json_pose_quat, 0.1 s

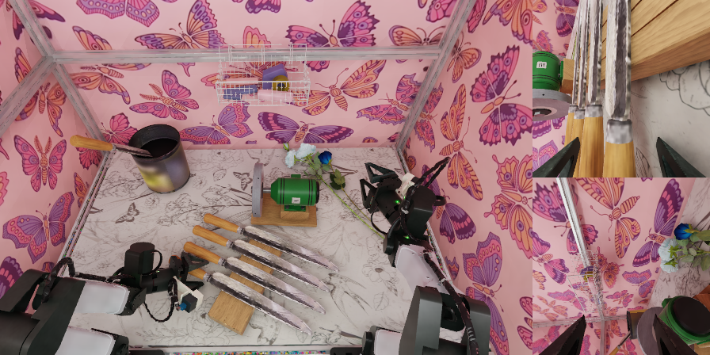R 401 -320 251, 95 30 -9, -10 0 -100, 61. L 221 130 42, 34 -80 -49, -52 27 -81, 72. Camera -119 -51 882, 63 0 -77, -1 -100 -1
{"right": {"position": [0.401, -0.320, 0.251], "rotation": [0.548, -0.590, 0.446, -0.391], "gripper": 0.061}, "left": {"position": [0.221, 0.130, 0.042], "rotation": [0.004, -0.330, 0.796, -0.507], "gripper": 0.072}}

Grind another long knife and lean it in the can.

{"right": {"gripper": 0.062}, "left": {"position": [0.231, 0.129, 0.048], "rotation": [0.016, -0.331, 0.790, -0.516]}}
